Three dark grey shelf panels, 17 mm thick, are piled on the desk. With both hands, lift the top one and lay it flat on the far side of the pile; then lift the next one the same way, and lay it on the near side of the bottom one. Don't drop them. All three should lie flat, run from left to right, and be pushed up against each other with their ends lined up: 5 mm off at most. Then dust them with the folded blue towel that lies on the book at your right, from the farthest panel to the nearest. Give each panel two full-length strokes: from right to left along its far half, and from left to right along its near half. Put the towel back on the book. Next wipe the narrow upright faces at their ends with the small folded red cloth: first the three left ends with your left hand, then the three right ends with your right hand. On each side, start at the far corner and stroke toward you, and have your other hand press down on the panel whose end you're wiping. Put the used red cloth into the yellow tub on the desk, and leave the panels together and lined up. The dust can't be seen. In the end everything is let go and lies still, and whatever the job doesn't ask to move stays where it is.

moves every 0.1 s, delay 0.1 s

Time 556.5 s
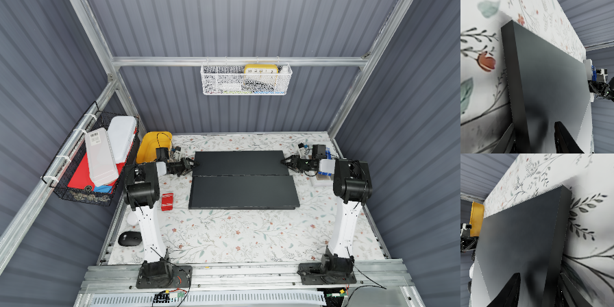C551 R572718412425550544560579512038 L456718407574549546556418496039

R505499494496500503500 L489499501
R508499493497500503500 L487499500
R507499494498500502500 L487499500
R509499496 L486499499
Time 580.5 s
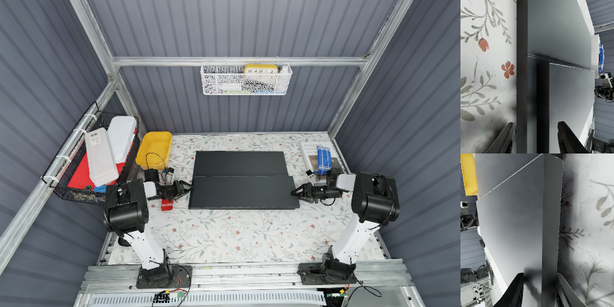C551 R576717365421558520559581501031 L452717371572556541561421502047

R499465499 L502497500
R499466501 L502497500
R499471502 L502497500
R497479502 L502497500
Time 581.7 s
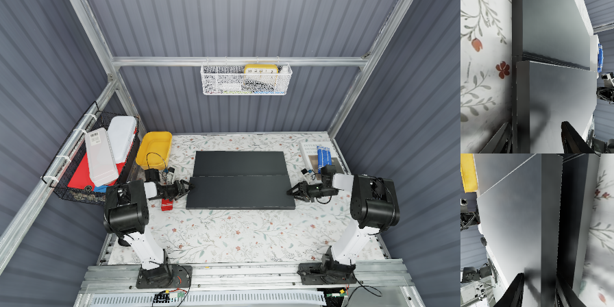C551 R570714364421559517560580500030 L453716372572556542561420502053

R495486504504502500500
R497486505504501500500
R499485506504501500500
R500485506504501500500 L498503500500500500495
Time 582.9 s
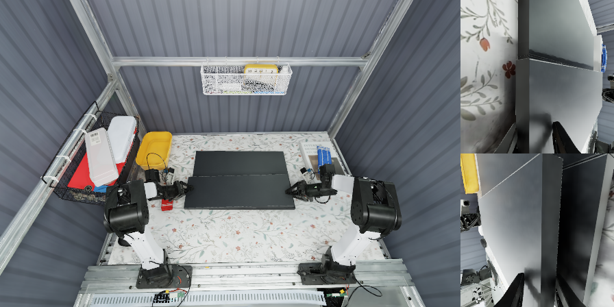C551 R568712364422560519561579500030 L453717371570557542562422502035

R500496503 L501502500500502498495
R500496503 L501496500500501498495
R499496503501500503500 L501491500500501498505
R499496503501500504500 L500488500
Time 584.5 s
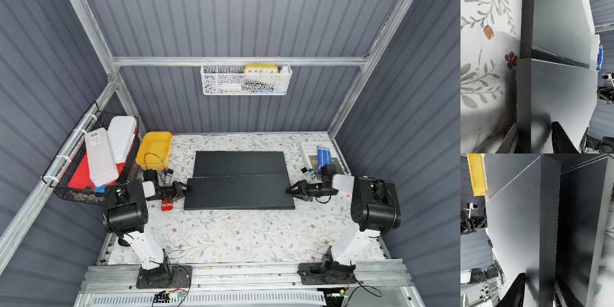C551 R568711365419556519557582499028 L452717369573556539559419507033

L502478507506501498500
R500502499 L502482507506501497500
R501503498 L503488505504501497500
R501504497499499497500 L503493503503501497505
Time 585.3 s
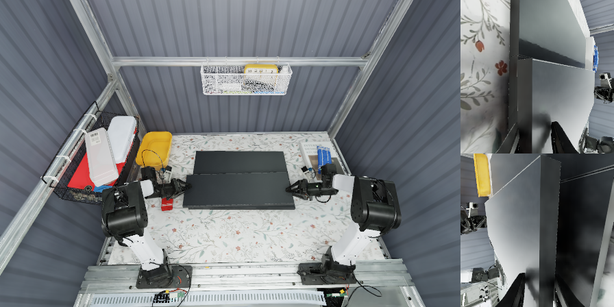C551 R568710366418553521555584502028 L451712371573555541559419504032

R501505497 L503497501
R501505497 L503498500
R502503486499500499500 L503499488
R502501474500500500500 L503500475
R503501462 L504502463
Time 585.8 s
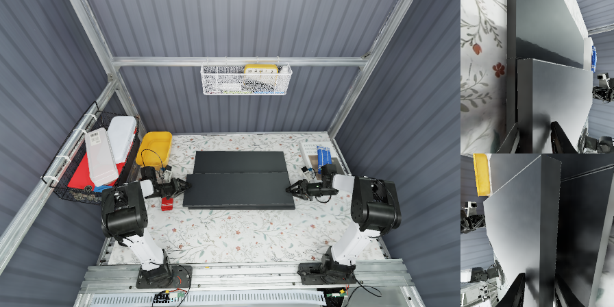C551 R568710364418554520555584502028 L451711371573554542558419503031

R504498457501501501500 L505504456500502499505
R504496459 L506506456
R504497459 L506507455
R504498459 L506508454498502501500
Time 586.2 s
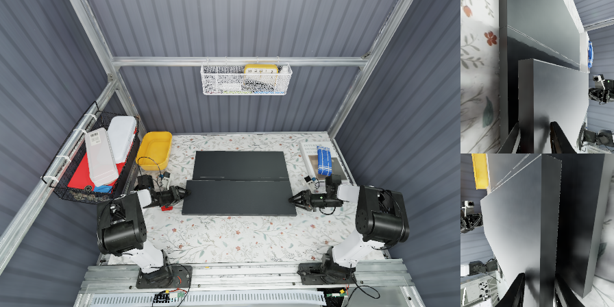C551 R569711352418553521555584501028 L453709360574552544557418500030

R503499457501501501500 L506509453497502501500
R503500456 L506510452497502501500
R503500455 L506511452496502501500
R503501457499501501500 L506513452495502501500
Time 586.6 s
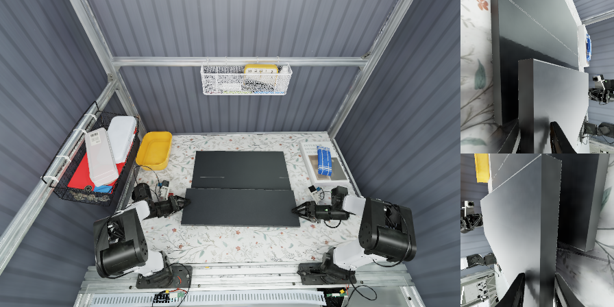C551 R570711339418552523554584503028 L454708348574551545558418498030

R502502459 L506513454494502501500
R501502469 L505514463494502501500
R501501472497500501500 L505515465493502500500
R501501474497501500500 L505515468493502500500
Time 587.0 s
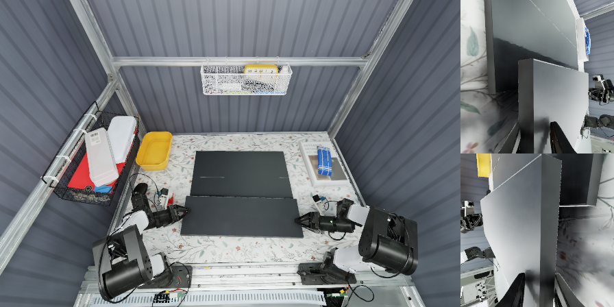C551 R571711330418551524554584504028 L455707339574550545558419496029

R500501474496501500500 L505515468493502501500
R499501478496501500500 L504515472492502501500
R499502481495500501500 L504516473491502501500
R499503481495500501500 L504517474491502501500
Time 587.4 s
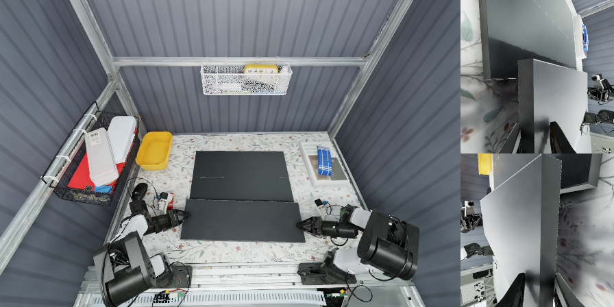C551 R572711325418551525554584505028 L456707335574549545557418494029

R499503480495500501500 L504517474491501501500
R498503480495501501500 L504517474492501502500
R498503480495501501500 L503517474491501502500
R497503481494500501500 L503517474491501501500
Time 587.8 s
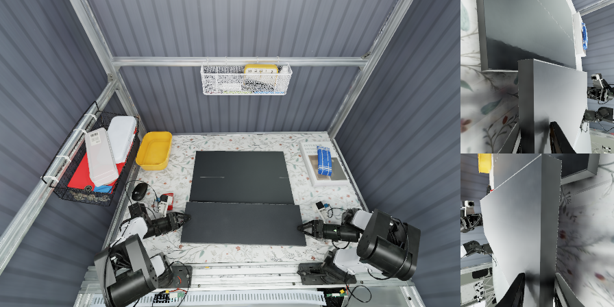C551 R572711322418551525554584506028 L456707332575549545557418494029

R497502484494500501500 L503517477490501501500
R497501487494500501500 L503517480490501501500
R497501488494501501500 L503516483491501501500
R497501489494501501500 L503516483491501501500
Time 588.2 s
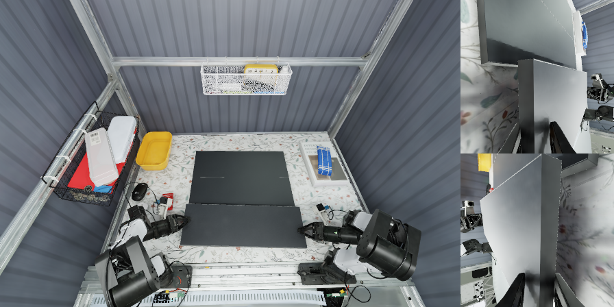C551 R573711321418551525554584506028 L456707330575549545557418494029

R497501489494501501500 L503516483491501501500
R497501489494501501500 L503516483491501502500
R497501490494501501500 L502514485491501502500
R497500493495501501500 L502512488492502502500
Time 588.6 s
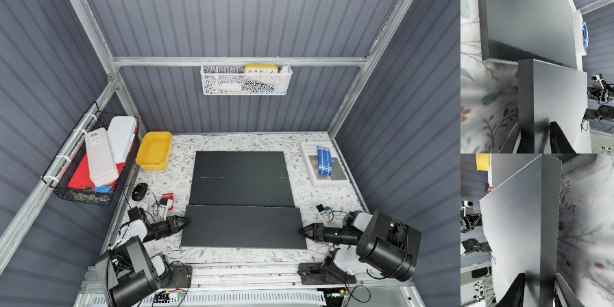C551 R573712320418552524555584505028 L456708329575549545557418494029

R497499495496501502500 L501511490493501502500
R497499496496501502500 L501510491493501502500
R497499497497501502500 L501509491494501502500
R497499497497501502500 L501509492494501502500
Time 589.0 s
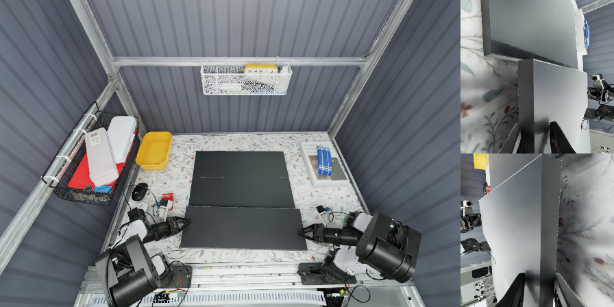C551 R573712319418553524555583504029 L456709329575550544557418496029

R497498498497501502500 L501509492494501502500
R497498498498501502500 L501508493494501502500
R497503499494500502500 L501515492490501501500
R496507501490500502500 L500522491486500501500
R496511503487499502500 L500527491484500501500
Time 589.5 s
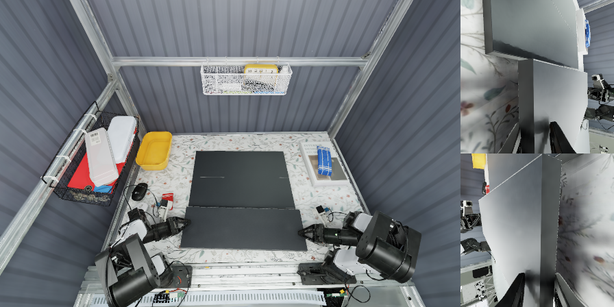C551 R573713318419554522555583501029 L456710328575551543557418498029

R497512506488499502500 L500527492484499501500
R497511507491500502500 L501524494488500501500
R498509507495501502500 L501521496491500501500
R498505512498501502500 L502516501494500501500
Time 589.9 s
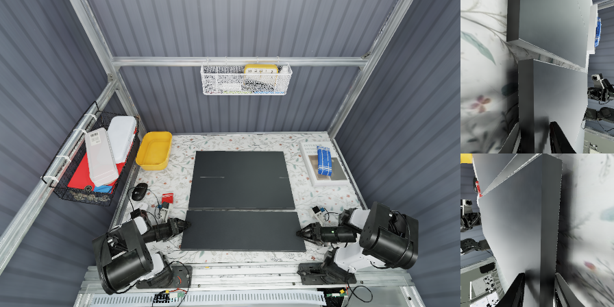C551 R572717319419556514556583493029 L456716327575554538556418507029

R498502515 L502511505495501502500
R498499519500502503500 L502508509496500502500
R497498521500502503500 L501506511496500501500
R497497517500502504500 L500506508496501501500
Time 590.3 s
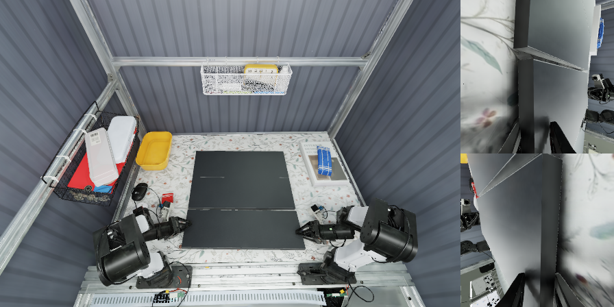C551 R573719321419558513557582492029 L456719330575555538556418508029

R496496513500503504500 L500505504496501501500
R496496509501503504500 L500504501496501501500
R496496509501503504500 L500503500496500502500
R497496508500503504514 L500504499496500502514
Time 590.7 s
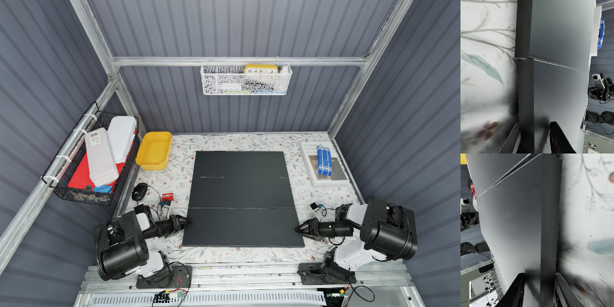C551 R573719323420558512558581492029 L456719332575555537556418508029

R497496508500503504509 L501504499496500501508
R497496507500503504500 L499504499496500501500
R499499506501502502500 L498507497496499503500
R499499506501502503500 L498506498497499502500
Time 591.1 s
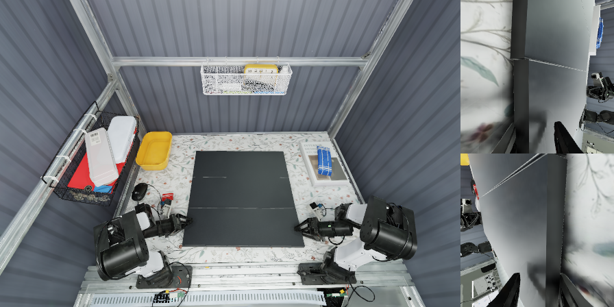C551 R572718323419557512556582492038 L457718332575555536556417508038

R499499506501502503500 L498506498497499502500
R499499506501502503500 L499506498497500502500
R503499508501502502500 L495504501497500502500
R506499510501502502500 L491503504497500502500
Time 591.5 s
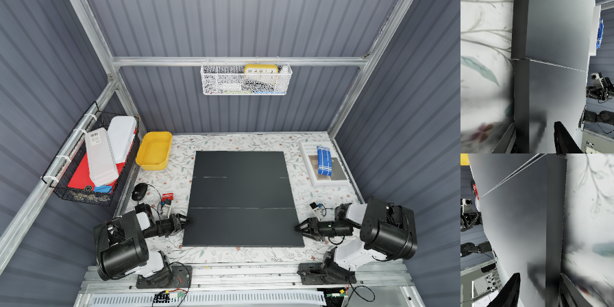C551 R572718323419557512556582492038 L457718332576555536555417509038

R508499511501502502500 L489502506498500503500
R509499511502502502500 L488501507499499503500
R511499511503502501500 L487500506501499504500
R513499511503503500500 L485499506501499504500
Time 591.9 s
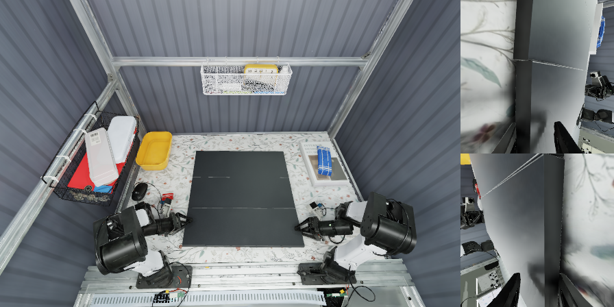C551 R572718324417555511555583491038 L456718332576555533555417511038

R514499510503502500500 L484498506501499503500
R514499509503502500500 L486497505
R510499507 L491499502
R506500503 L496503496
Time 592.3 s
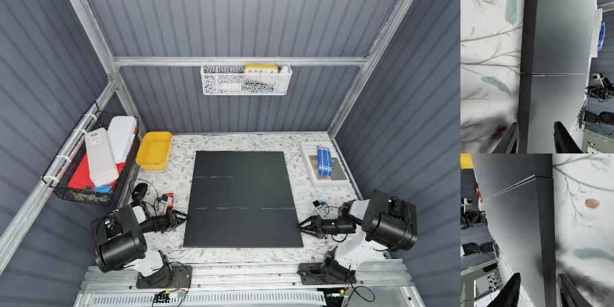C551 R576718326418555513555583492038 L452717335575556536557418509038

R503500500 L498504494
R502500500 L497504495
R502500501 L497504496
R503501501 L496504497
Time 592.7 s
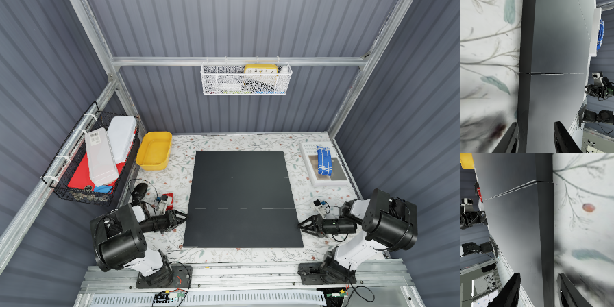C551 R576718326418555514555583494038 L452717335575556535557418509038

R503501501 L497504497
R502500501 L498503498
L498503498
L499503499
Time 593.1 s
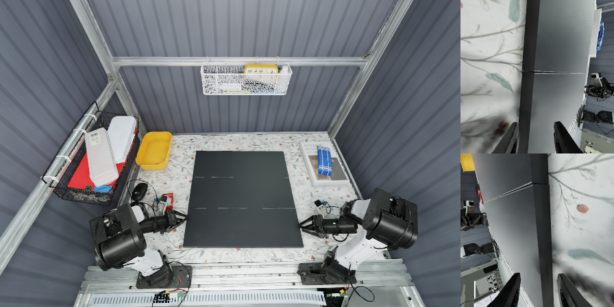C551 R577718327418555514554584492038 L451717335575556535556418510038

L499503499
L499502499
L499502499
hold
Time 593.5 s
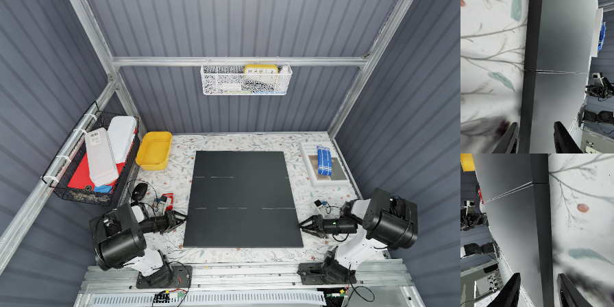C551 R577718327417555514554584492038 L451717334575557535557418511038

hold
hold
hold
R500486500 L500491500
R501472501 L500483500
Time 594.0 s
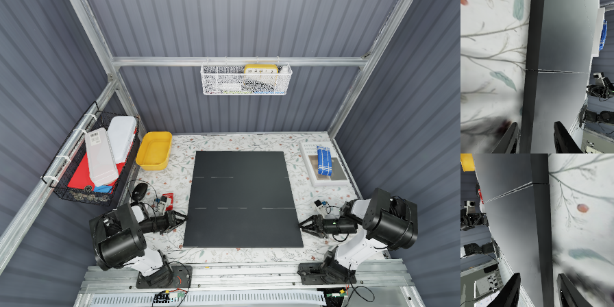C551 R577718327417555514554584492038 L451718334575557534557419511038

R506467510503502496500 L500475502500500502500
R510469517504504493500 L500471504500500504500
R514479524504507490507 L500474505497501507509
R517487529505508488507 L501479506494501509509
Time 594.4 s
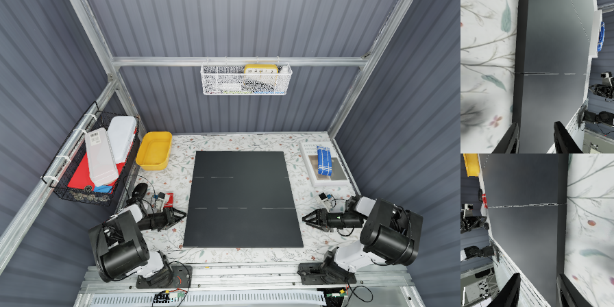C551 R580708332421558520559581497039 L450711336572559536560421509039

R520493534506509486508 L500485507492501511513
R523496539508509484505 L499489508492500513508
R526496544510510483507 L497491509492499514511
R528495547512510482505 L496492510492499515508
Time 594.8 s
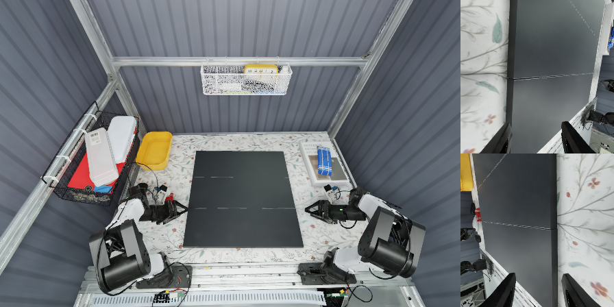C551 R585705340430566529568574496049 L450706339567569530569428510055

R529494549514510481507 L494492511493498515511
R530493550515510480505 L492492512493498516507
R531491551516510480507 L490494511493498516508
R533489553516511480505 L489495511493499516505
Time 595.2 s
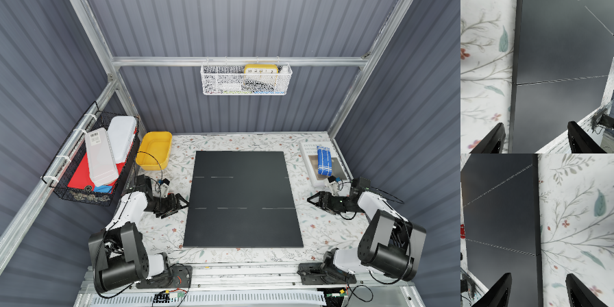C551 R591704351443572539578563496057 L450703342556579524579440513067

R533487555517511479507 L486498511493499516507
R534485556518511479505 L485498510493499516505
R534485556518511479507 L483498510494499516506
R535485556518511480505 L481498510494500516500
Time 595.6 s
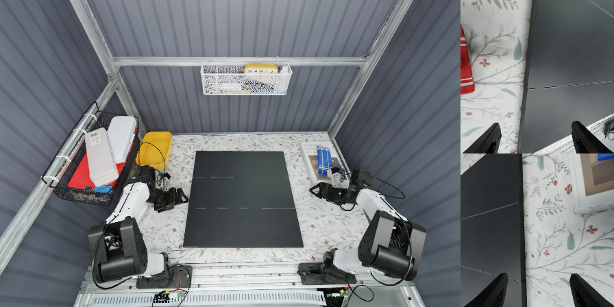C551 R598702362459576551587550496066 L446702346544588518587454515075

R534485557518512480507 L479500510494500517500
R534483557518512480500 L478500511494500517500
R534480558519512479507 L476501510494500517500
R535477559520512479505 L474501510494501517500
